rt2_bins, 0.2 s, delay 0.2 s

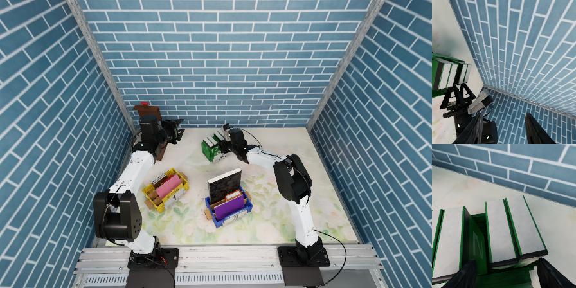R 543 0 118, 76 37 -54, 43 -90 0, 61. L 478 206 309, 81 -53 -27, 34 4 94, 46. Camera -130 60 895, 65 -1 -76, -1 -100 1

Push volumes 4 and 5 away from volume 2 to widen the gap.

0 128 129 128 129 128 128 255 128 128 128 128 128 128 127
